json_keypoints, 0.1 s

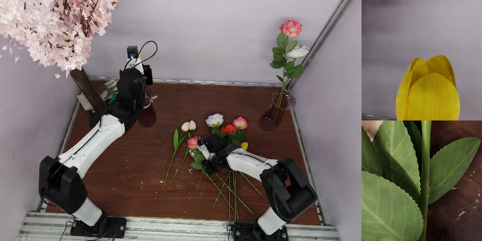R 267 -124 15, 20 14 -97, 57 -82 0, 28. L 496 176 405, 99 15 -2, 15 -99 -3, 3. Camera -91 4 959, 53 1 -85, 4 -100 1
{"right": {"points": [242.2, -141.5, 131.6, 252.7, -104.6, 15.4, 280.4, -143.9, 15.3]}, "left": {"points": [376.9, 158.3, 406.7, 497.2, 164.5, 404.4, 493.9, 187.3, 405.2]}}

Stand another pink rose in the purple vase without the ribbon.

{"right": {"points": [240.5, -142.8, 127.7, 250.8, -107.0, 11.4, 277.0, -143.7, 11.2]}, "left": {"points": [389.5, 163.5, 377.2, 509.3, 173.2, 371.1, 506.1, 192.9, 371.1]}}
